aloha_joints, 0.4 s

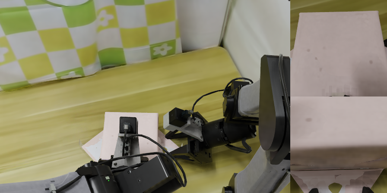R joints -20 89 26 -30 -55 -95, 204 -151 14, 24 79 -57, 95 -30 -1, 48. L joints -80 82 43 -26 -40 -54, 163 -41 79, 69 -19 -70, -29 -96 -3, 13. Camera -125 0 726, 55 -15 -82, -26 -97 0
[-1.392, 1.433, 0.745, -0.456, -0.690, -0.939, 0.14, -0.352, 1.553, 0.445, -0.531, -0.955, -1.653, 0.52]

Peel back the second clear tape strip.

[-1.444, 1.417, 0.668, -0.332, -0.808, -0.942, 0.09, -0.348, 1.562, 0.439, -0.535, -0.894, -1.665, 0.52]
